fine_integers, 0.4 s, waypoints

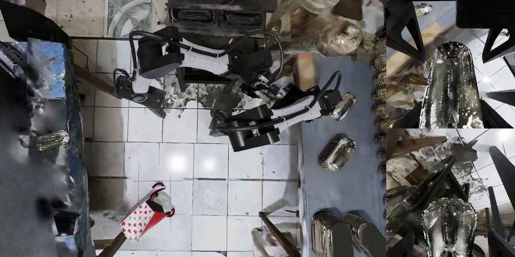R 158 -332 98, 31 17 -94, -93 26 -26, 91. L 178 -261 104, 0 -76 -66, -93 24 -28, 67. Camera -122 -42 860, 7 0 -100, 34 -94 3
15790,-33235,9847,-17228,21919,-819,9106,17839,-26052,10410,14045,-20653,9407,6716

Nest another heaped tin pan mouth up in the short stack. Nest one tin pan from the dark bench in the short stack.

16302,-32850,8931,-17090,22025,-813,9180,17840,-26051,10410,14046,-20649,9414,2658
